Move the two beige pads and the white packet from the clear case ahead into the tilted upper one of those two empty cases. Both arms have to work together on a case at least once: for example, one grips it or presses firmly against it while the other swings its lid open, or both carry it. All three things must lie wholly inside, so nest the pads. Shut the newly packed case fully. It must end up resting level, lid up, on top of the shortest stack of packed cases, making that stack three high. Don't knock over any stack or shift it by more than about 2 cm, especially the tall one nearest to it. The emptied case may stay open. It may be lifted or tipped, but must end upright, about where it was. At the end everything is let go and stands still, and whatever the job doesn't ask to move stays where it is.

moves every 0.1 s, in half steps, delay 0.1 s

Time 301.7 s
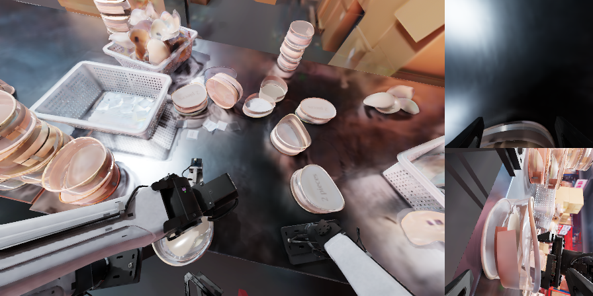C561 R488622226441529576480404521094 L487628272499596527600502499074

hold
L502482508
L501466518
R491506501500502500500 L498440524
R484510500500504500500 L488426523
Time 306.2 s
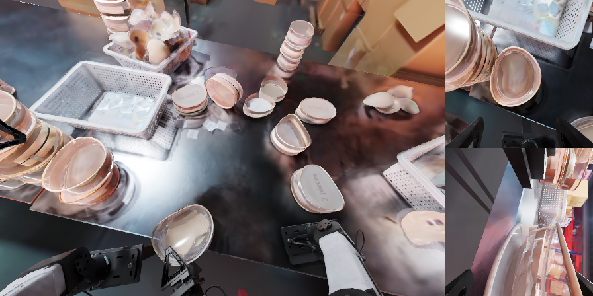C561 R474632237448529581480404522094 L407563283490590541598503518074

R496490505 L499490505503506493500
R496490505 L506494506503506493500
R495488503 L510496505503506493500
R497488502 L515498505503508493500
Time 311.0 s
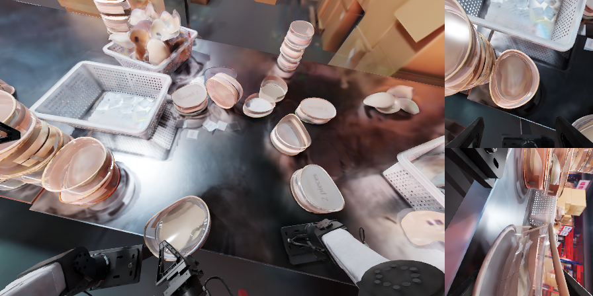C561 R471620241442530576479405522074 L407561284494590544599500515074

R501494502
R501496502
R501496502
hold
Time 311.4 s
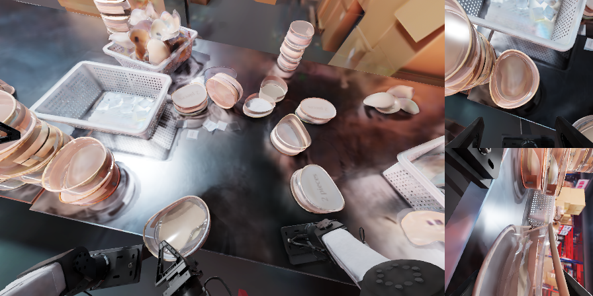C561 R471620242442529576480404522074 L407561284494590544599500515074

hold
hold
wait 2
R475466517500486500500
R449434535500474500500
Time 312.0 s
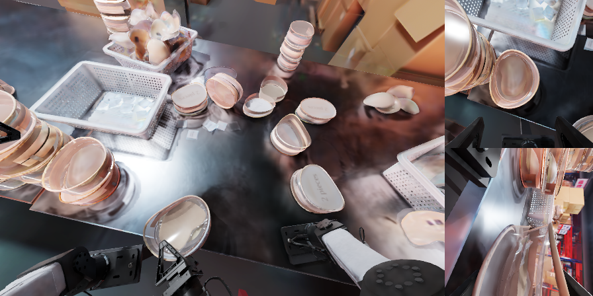C561 R471619242442529576480404521074 L407561284494590544599500515074

R428406548498460501500
R410394548497452502500
R398406536498440501500
R389422525499432498500
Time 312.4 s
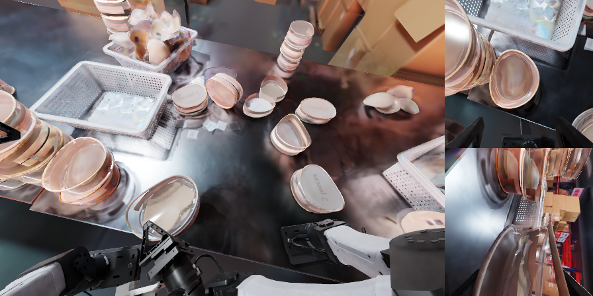C561 R464605253435528570479404519074 L407561284494590544599500515074

R384444516499430498500
R384452509498432501500
R396460497499436505500
R398472494499438505500
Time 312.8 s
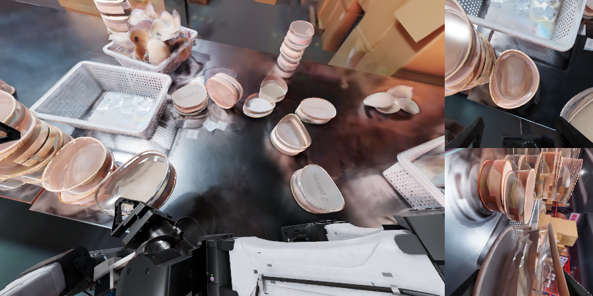C561 R450596263422531554473405514074 L407561284494590544599500515074

R396490495498438504500
R400498497497440502500
R403500502497442502500
R403500502498442501500
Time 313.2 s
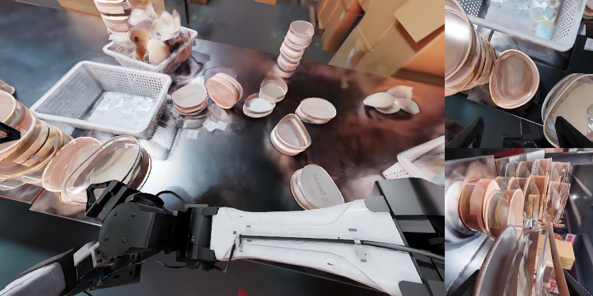C561 R438592269412530538472405509074 L407561284494590544599500515074

R408500499498444501500
R413508494498448501500
R424518490496452500500
R432524485496458500500
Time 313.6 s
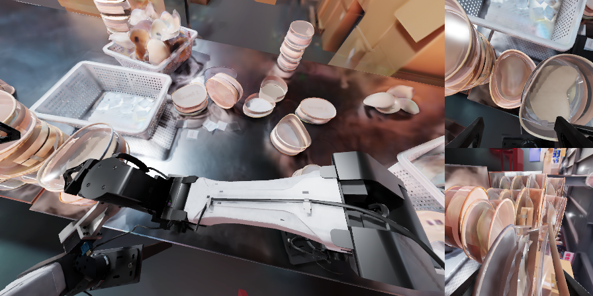C561 R424590276407529521471404504074 L407561284494590544599500515074

R449524482496464500500
R458522481496468500500
R462516483497472502500
R461512486498474504500
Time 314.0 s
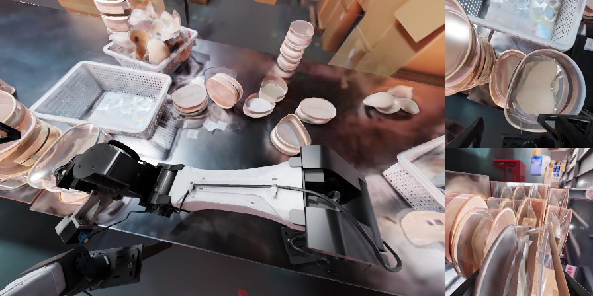C561 R419593277406531514469405503074 L407561284494590544599500515074

R465514488498478504500
R469514488498478504500
R469516488498480504500
R470516490496480505500
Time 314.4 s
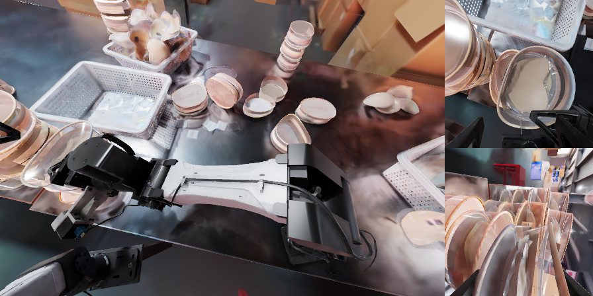C561 R415593278406531510469405501074 L407561284494590544599500515074

R470514490496480505500
R477514488496482505500
R482512485498482504500
R486510480498482504500
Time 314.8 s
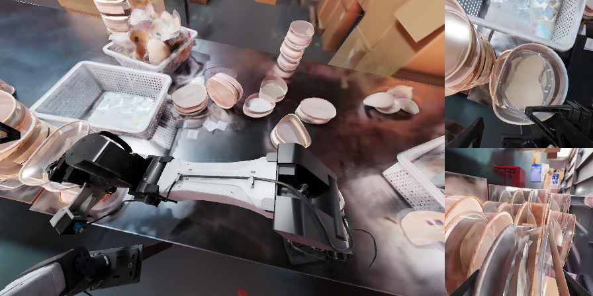C561 R413594279406532509468405501074 L407561284494590544599500515074

R486508480498484504500
R485508483496484505500
R485508483497484507500
R488506484497486507500
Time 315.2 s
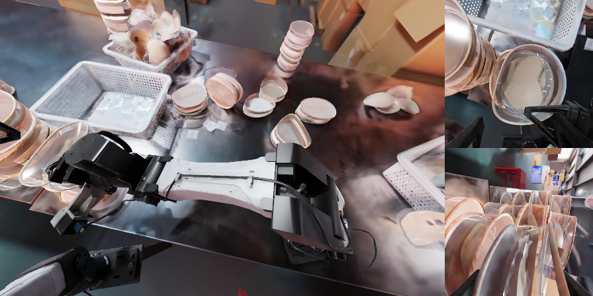C561 R413595279405532507468405501074 L407561284494590544599500515074

R492502486499490505500
R494492490499492505500
R496484493501496506500
R496486498
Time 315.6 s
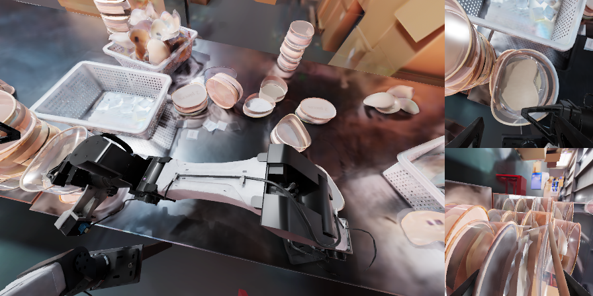C561 R412597277405531501469405501074 L407561284494590544599500515074

R498492501
hold
hold
hold
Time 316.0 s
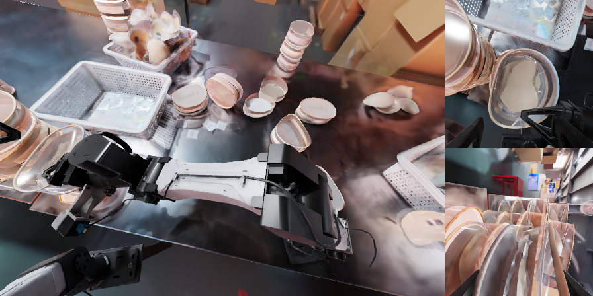C561 R411595277404529501471404500074 L407561284494590544599500515074

hold
R502506499
R503512498
R503512498
R505518497
R507526496
R507532496
R508536498
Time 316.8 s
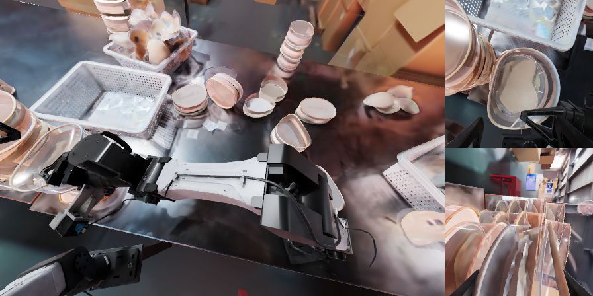C561 R411594277404527501473404499074 L407561284494590544599500515074

R508534498499502494500
R506534499499502494500
R507534496499500494500
R508534498498500492500
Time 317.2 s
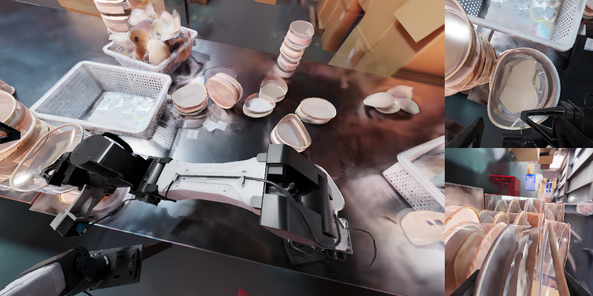C561 R411594277404527501473404499074 L407561284494590544599500515074

R507536496498500492500
R505532497498500492500
R503524498
R503512501
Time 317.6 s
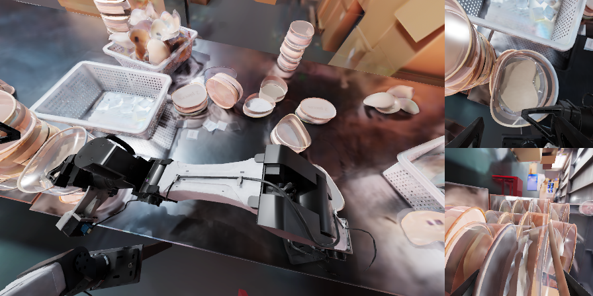C561 R412597277404529501471404500074 L407561284494590544599500515074

R502504499
hold
hold
R501500502500502500521
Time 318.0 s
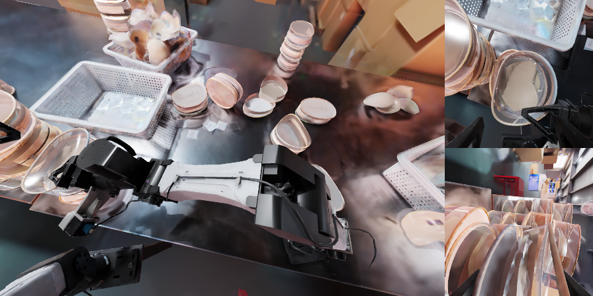C561 R412599277404530501470404500074 L407561284494590544599500515074

R501500502500502500521
R501500502500502500513
R503504501
R503506501
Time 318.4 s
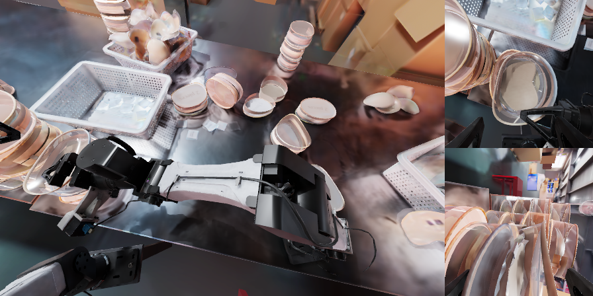C561 R412598277404528501472404500094 L407561284494590544599500515074

R502506499
R513504499
R525502499
R535494500
R537466499
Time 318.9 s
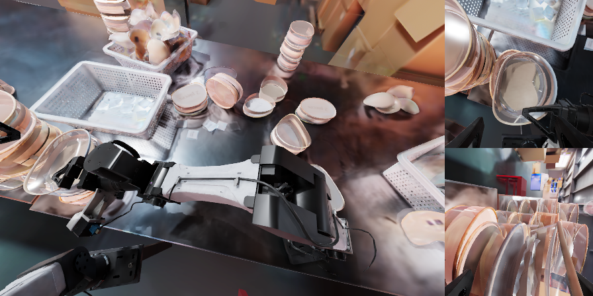C561 R414602276405531501469405500094 L407561284494590544599500515074

R539458500
R538448505
R522434513
R508422516
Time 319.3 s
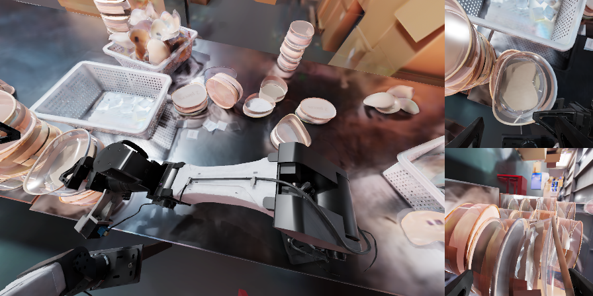C561 R419599276405531502469405501094 L407561284494590544599500515074

R501436509
R499448503
R501458497
R501462497
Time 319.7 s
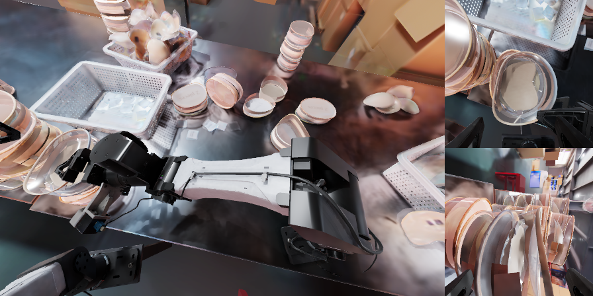C561 R420596278405531503469405501094 L407561284494590544599500515074

R501458497500496504500
R501456497500496504500
R499458498501496506500
R500466500500496504500
